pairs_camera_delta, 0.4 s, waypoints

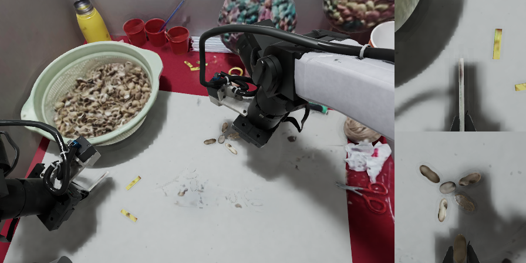R 106 5 549, -9 37 92, 61 -71 35, 12. L -225 120 523, 31 16 94, 76 55 -35, 4. Camera 551, -4 -48 -88

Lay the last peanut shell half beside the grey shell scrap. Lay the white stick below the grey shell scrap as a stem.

R: position x=-48 y=-17 z=+28 rotation rx=-1.1 ry=+2.7 rz=+4.4 grip=-4 | L: position x=+0 y=+0 z=+0 rotation rx=+0.1 ry=+0.2 rz=+0.3 grip=-4
